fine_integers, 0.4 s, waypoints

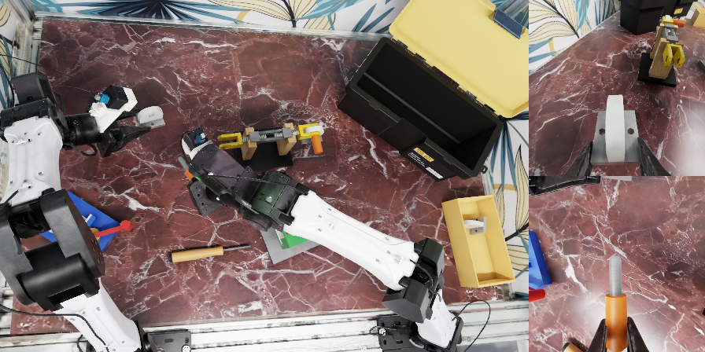R 322 192 109, 30 44 -84, 53 -82 -24, 16. L 452 306 106, 34 -84 -43, -92 -39 4, 40. Camera 153 197 857, 23 -18 -96, -4 -98 17
32225,19241,10936,-26197,-6839,-5978,1647,45183,30646,10594,18795,-12116,11549,3986

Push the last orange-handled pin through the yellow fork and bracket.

31776,16512,12085,-23779,146,-5301,0,41576,26798,8805,17677,-13518,11029,0
